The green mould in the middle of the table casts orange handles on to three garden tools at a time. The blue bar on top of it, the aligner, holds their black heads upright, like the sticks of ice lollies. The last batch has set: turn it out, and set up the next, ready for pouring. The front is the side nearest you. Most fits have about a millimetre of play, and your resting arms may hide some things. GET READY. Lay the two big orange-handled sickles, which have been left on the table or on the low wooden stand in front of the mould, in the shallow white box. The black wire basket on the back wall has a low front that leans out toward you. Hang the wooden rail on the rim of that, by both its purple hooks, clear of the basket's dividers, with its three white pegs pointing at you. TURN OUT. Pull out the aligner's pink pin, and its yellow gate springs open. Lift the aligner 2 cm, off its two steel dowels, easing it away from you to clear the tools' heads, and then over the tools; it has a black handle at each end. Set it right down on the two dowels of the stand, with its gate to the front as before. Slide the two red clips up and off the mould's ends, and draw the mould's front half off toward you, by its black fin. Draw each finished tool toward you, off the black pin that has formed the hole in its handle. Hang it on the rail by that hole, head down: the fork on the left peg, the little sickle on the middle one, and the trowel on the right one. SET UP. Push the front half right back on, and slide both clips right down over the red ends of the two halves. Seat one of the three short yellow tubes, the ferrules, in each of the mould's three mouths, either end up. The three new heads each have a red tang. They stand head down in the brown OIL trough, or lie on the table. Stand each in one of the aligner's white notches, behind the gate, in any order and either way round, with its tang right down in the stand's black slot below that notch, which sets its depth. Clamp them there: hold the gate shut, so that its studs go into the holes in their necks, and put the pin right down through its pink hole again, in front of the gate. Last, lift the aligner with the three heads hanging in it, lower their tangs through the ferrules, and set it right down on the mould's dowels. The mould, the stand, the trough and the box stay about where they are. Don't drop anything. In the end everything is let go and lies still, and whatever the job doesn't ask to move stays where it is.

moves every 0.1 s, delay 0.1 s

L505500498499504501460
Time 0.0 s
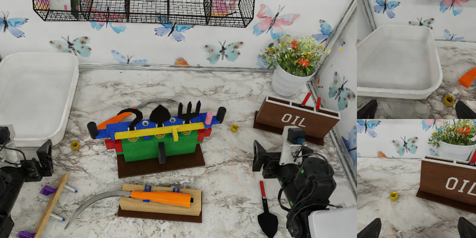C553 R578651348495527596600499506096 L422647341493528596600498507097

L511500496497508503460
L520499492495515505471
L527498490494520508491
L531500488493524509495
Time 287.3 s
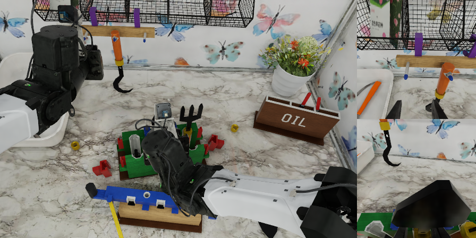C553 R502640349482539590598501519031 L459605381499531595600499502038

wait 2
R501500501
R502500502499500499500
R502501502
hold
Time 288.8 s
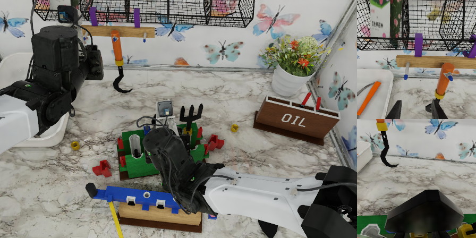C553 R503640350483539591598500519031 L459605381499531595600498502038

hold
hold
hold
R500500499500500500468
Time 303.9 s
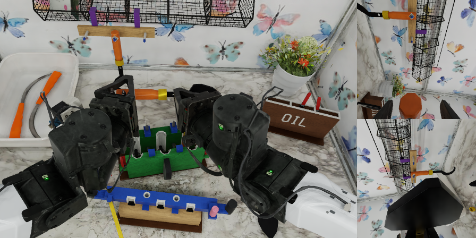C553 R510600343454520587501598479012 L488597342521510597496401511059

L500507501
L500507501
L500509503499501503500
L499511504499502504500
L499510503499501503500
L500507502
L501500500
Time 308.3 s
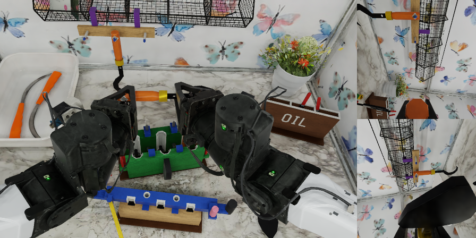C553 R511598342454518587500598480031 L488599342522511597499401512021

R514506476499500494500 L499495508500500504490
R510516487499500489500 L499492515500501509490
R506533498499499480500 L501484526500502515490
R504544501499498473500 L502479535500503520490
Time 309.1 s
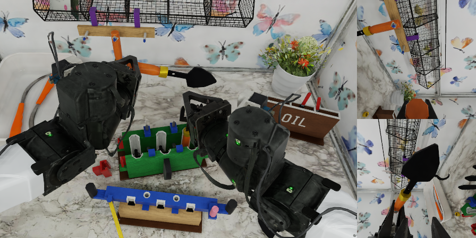C553 R516599337456520588522597489031 L488590356519516597524403511021

R505545503502495466500 L504493533497506529490
R506545502502495466500 L502495531497505529490
R506544502502495466500 L501499528497505529490
R507542503502495467500 L500502527497505529490
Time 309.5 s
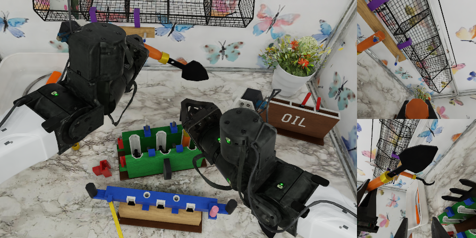C553 R516606339459527587548588496031 L489586366518522596548413511021

R508540503503496467500 L500505525497505528490
R508540503503496467500 L500507523497504528490
R508540503503496467500 L499510520498504528490
R509538503503496468500 L499512518498504528490
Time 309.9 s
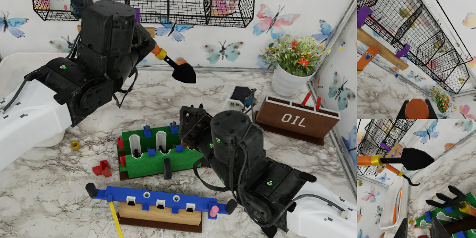C553 R517614341463533587570571503031 L490586374516529594570429510021

R509536504504497468500 L497516515498503528490
R510535504504497468500 L496517514499502528490
R510535504505497468500 L495520511499502528490
R510535503504496468500 L495521509500501528490
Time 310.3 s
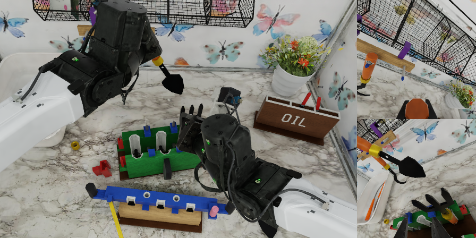C553 R518621343470537588587549509031 L492592377513535593586450507021

R509534503504496469500 L497521508500501527490
R509533503505496469500 L497523507501501527490
R509533503505496469500 L498527508500501527490
R510533502505496469500 L500530510500502528490
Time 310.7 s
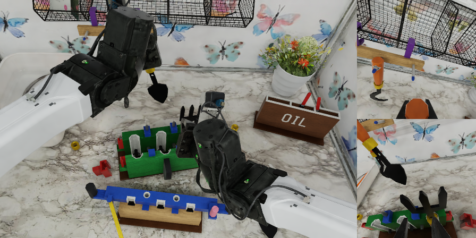C553 R519628346476539589596523516031 L491597378506538592596474504021

R508525501503498477500 L500527517500501522490
R507517498501499485500 L499522521501500516490
R506512497500500491500 L498515522501499510490
R506511496499500494500 L497503518503499506490
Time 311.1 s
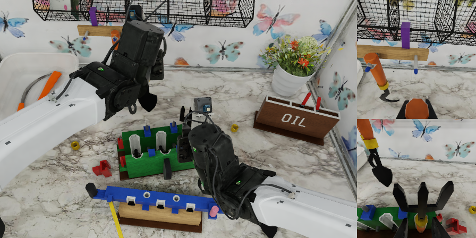C553 R520632347481539590598504519031 L492607381501542591600495501021

R505512496498500496500 L496494517504498502490
R505513495498500496500 L494490517505498500490
R504513495498500497500 L494492519505497499490
R504513494498500497500 L494496519504497499490
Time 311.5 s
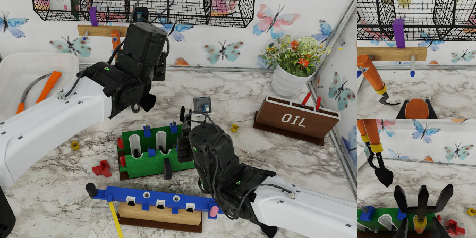C553 R520632347481538591598502519031 L493608383501541591600499499021

R504514494497500496500 L495499519503498499490
R505515494497500496500 L496499518502498499490
R505515494497501496500 L496497516503498499490
R505515494497501496500 L497495513503499498490
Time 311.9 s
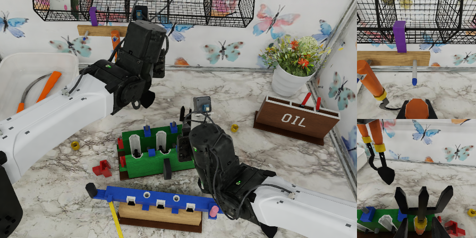C553 R520631347481537591598502520031 L492609387500541591600500500021

R505515494497501496500 L497496510
R505515494497501497500 L497496509
R505515494496500497500 L497496509
R505515495496500497500 L497496509
R505515494496500497500 L497497509
R504515494496500497500 L497497509
R503515493496500497500 L497497509
R503515493496500497500 L497497509
R504515494496500497500 L498497509
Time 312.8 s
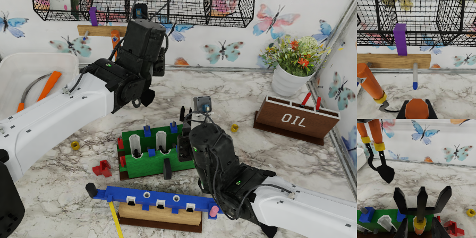C553 R521631348482537591598502519031 L492609388500540592600500501021

R505515494496500496500 L498497508
R504515494496500496500 L500497506
R504515494496500497500 L500497505
R504515494496500497500 L500496505
R504515494496500497500 L500497505
R503515493496500497500 L500497505
R503515493496500497500 L500497505
R504515494497500497500 L500497505
R505514495497500497500 L500497505
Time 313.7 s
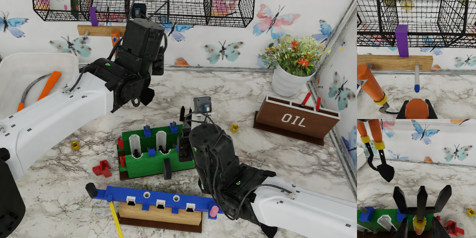C553 R521632347482538591598502519031 L491609388499540592600499501021

R505513495497500497500 L500497505
R503511496497500497500 L499497504
R503511496497500497500 L499498504
R503510496497500497500 L499498504
R503510496497500497500 L499498504
R503510496497500497500 L499498504
R503510496497500497500 L498499505
R503511496497500497500 L498500506502499500490
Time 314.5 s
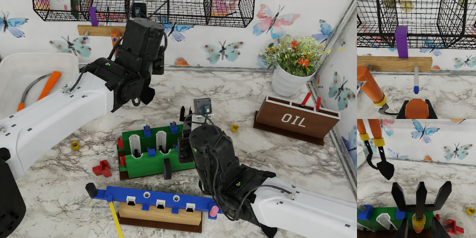C553 R521633347482538591598502519031 L491609389500539592600499501021

R502510496498500498500 L498499506
R502508496 L498500506
R502508497 L498501505
R502506498 L498500504
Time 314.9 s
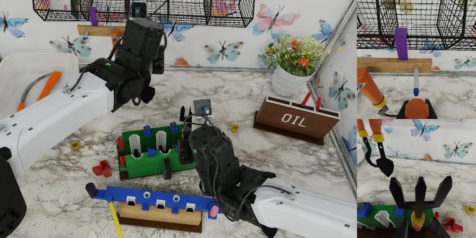C553 R521634347482539590598501519031 L492609389500538592600499501021

R502505498 L498500504
R502505498 L497500504
R502505498 L498500504
R502505498 L497500504
R502505498 L497500504
R502504499 L497500504
R501502499 L497500504
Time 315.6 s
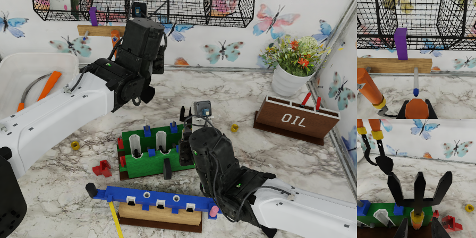C553 R522635346483540590598500519031 L492609389500538592600499501021

L498500503
L498500504
L498500503
L498499503
L498499503
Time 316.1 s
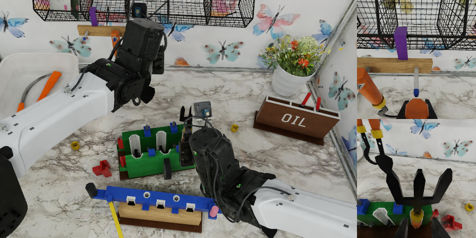C553 R522635346483540590598500519031 L491609390500538592600499501021

L498498502
L498498502
L498498502
L498498502
L498498502
L498498502
L499499502
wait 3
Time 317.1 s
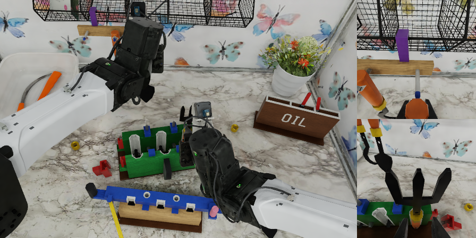C553 R522635346483540590598500519031 L491609390499538593600499501021

hold
hold
L500500501
L500500502
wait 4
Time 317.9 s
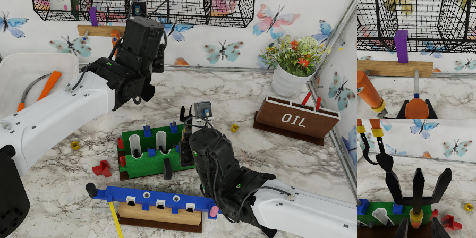C553 R522635346483540590598500519031 L491609391499537593600499502021

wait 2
L499501502
L499501504
L500501507
L500502508
L500502507
L499501507
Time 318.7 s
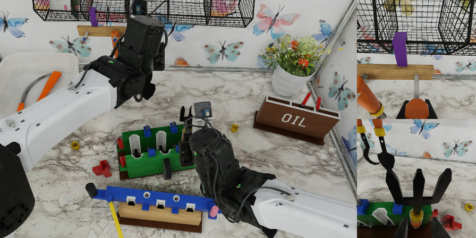C553 R522635346483540590598500519031 L491609393498537593600499502021

L500501506
L500501506
L500501506
L500501507
